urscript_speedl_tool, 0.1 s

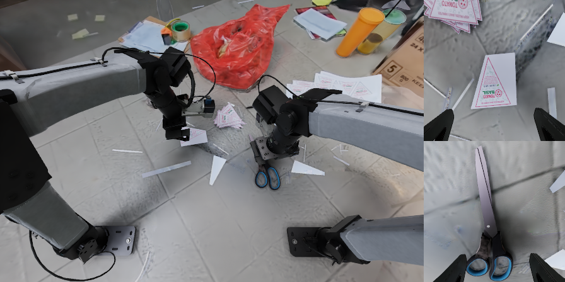R 170 507 182, 1 100 -1, 97 0 25, 70. L -89 483 275, 23 97 0, 9 -2 -100, 92. Camera 552, -1 91 42, 100 1 0

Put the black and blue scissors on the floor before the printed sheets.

speedl(in_tool([0.000, 0.000, 0.000, 0.00, 0.00, 0.00]), a=5) # right
rq_move(62) # right
speedl(in_tool([0.002, 0.006, 0.039, -0.08, -0.04, 0.12]), a=5) # left
rq_move(0) # left
